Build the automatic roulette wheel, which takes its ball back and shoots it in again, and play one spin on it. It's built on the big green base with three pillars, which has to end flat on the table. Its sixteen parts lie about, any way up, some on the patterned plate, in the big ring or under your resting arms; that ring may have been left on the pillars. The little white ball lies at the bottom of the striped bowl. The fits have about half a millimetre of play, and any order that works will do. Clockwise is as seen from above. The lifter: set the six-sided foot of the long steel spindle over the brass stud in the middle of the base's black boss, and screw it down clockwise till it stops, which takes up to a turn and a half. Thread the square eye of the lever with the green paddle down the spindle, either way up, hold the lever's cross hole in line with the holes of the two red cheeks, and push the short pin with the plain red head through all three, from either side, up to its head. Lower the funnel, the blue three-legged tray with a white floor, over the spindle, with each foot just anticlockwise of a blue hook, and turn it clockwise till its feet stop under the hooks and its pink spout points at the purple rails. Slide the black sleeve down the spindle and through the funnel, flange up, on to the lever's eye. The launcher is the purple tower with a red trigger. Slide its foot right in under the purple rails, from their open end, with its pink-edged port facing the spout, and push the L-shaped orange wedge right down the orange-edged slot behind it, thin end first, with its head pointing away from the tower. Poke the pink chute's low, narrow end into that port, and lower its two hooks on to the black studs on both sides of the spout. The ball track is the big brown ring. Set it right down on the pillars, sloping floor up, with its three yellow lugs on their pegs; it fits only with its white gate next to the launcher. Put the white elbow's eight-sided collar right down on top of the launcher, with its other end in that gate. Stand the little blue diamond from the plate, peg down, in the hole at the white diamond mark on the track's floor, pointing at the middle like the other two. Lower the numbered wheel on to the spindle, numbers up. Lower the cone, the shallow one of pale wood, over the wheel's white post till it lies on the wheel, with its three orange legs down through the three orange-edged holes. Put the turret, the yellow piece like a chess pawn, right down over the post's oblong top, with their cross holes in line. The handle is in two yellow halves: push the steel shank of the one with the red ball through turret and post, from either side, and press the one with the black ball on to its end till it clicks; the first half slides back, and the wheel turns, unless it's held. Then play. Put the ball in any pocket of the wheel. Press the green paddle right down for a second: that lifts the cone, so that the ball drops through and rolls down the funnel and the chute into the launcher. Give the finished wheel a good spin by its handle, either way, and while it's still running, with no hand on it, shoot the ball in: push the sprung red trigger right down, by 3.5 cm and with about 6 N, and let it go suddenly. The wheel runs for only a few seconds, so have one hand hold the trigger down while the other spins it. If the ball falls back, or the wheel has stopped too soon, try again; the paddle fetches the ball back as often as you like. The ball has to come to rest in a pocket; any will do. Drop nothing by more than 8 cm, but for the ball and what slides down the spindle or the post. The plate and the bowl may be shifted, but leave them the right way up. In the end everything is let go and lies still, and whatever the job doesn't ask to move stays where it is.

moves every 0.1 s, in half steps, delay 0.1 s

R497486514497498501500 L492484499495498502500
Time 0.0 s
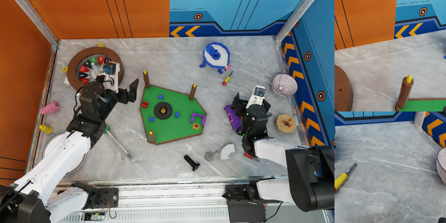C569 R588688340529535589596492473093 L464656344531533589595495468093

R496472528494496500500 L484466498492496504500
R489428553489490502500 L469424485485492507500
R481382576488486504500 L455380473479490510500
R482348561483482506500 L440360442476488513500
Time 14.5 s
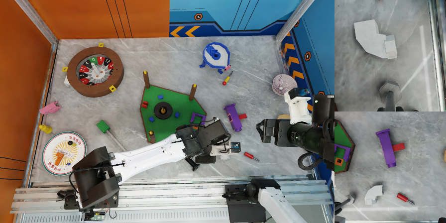C569 R579642292493589545600507501093 L543687281547588498497499400010

R440516525522442523500 L424418632504438495491
R426510528535426528500 L414412637506434494491
R414500532547414530500 L410408631507432492491
R412488532560408528500 L403412620508432490491
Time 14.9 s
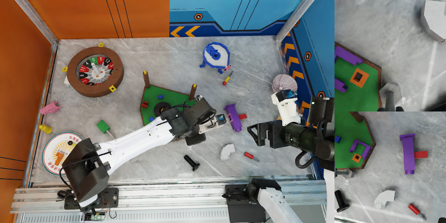C569 R572647294473584546595517525093 L531682301543590511527499404010

R413478528570408530500 L397416614508430490491
R420466520579412529500 L388418608510430491491
R427460514584416526500 L380422601509430493491
R440456506575432523500 L386434586508436495491
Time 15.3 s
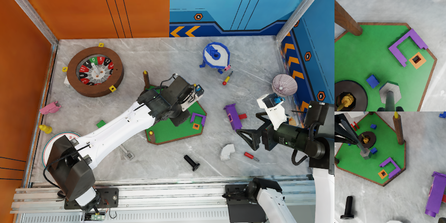C569 R562648298443565550575517564093 L514675319537589527559500420010

R453458500563446519500 L393442572506442494491
R469464497544464514500 L426456545508458495491
R478472496529476508500 L452468527509472493491
R485480495517486506500 L477482511508484495491
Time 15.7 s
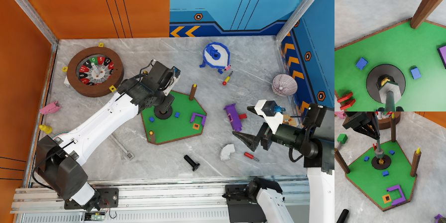C569 R557645299427547550557502582093 L499672330527589537579501439010

R489488494509490505500 L491490507509492493491
R490492492504494506500 L495486513510494491491
R492494493502494505500 L499480515512496491491
R494496494501496504500 L497474514511496493491
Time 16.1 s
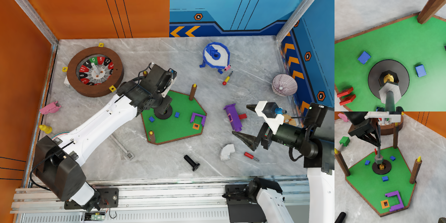C569 R556643299425543550554498584093 L498675329526589537581500442010

R495498496 L497470514511498493491
L498470512511498493491
L498470512511498493491
L498470512511498493491
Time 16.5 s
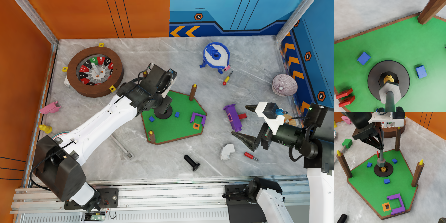C569 R555642299424542549553498585093 L498675329526589537581500442010

L496470511510498495491
L497474509508498495491
L500484506505498498491
L501496504
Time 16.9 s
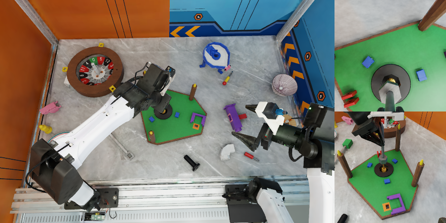C569 R555642298423542549553498585093 L497672331528587541582500443010

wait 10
L503508499498502499491
L503512497499504497491
L504516495
L505522493499506496491
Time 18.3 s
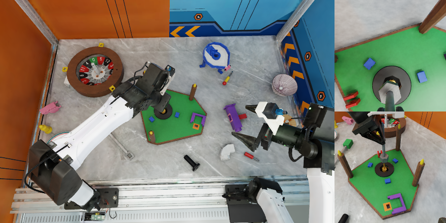C569 R555642298423542549553499585093 L497671331528586542582501443010

L503520492
L503512492
L503502497
L503500497
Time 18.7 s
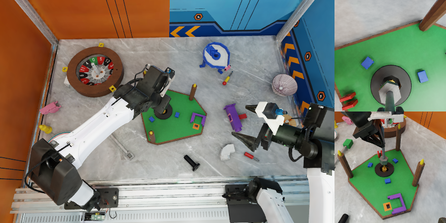C569 R555642298423542549553499585093 L497674331529586541582500443010

L501502496
L499502496
L499502496
L499498496
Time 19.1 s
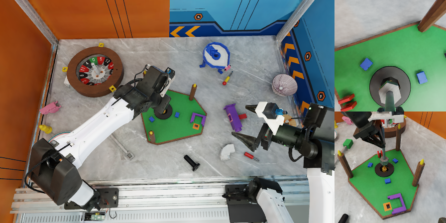C569 R555642298423542549553499585093 L497675331530586541582499442010

L501494498
L501492498
L500492500
L500492500
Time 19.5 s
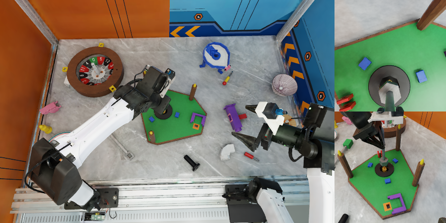C569 R555642298423542549553499585093 L498675330530586540581499441010

L500494500
L500494500
hold
hold
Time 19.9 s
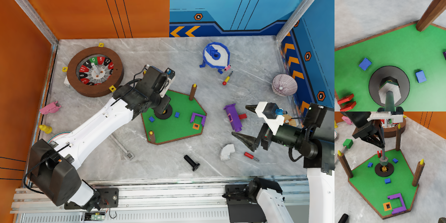C569 R555643298423542549553499585093 L498674330531586541581499441010

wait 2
L501500498501500503507
L503502499
L503504499
L503506497
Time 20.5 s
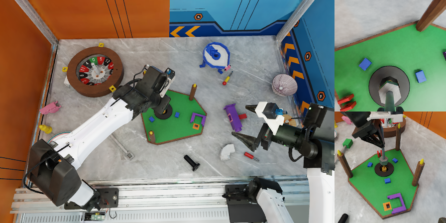C569 R555643298424542549553498585093 L498674330531586541581499441010

L503508497
L503512497
L503516499
L503518499
L503516499
L503514499
